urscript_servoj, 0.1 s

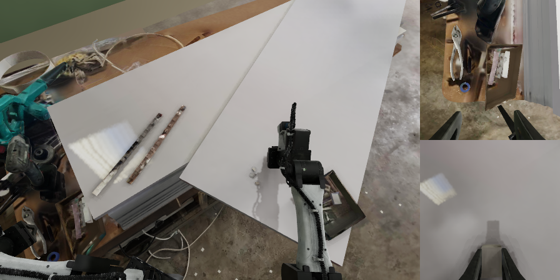R joints 23 134 147 -64 -2 -1, 532 0 240, 55 27 -79, 42 -91 -1, 22. L joints 108 92 100 -81 25 43, -34 565 273, 33 38 -86, 86 -50 11, 59. Camera 97 52 970, 46 21 -86, 42 -91 0
servoj([0.4045, 2.3440, 2.5576, -1.1234, -0.0297, -0.0203]) # right
rq_move(195) # right
servoj([1.8835, 1.6053, 1.7468, -1.4187, 0.4417, 0.7433]) # left
rq_move(96) # left

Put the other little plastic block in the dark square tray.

servoj([0.4103, 2.2845, 2.4987, -1.0909, -0.0193, -0.0188]) # right
rq_move(207) # right
